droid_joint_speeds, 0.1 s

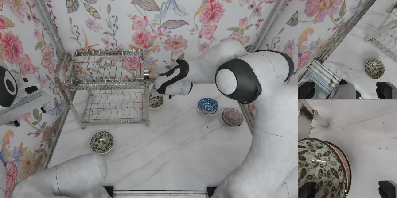R joints 15 31 10 -119 19 156 36, 547 -38 86, 3 26 -97, 26 -93 -24, 78. L joints 25 -58 11 -157 10 99 34, 201 470 386, 0 0 -100, 64 -77 0, 78. Camera -129 54 880, 64 0 -77, 0 -100 0

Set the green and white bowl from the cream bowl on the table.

[-0.02, 0.01, 0.01, 0.00, 0.01, 0.01, -0.03, 0.01, 0.00, 0.00, 0.00, 0.00, 0.00, 0.00, 0.00, 0.00]
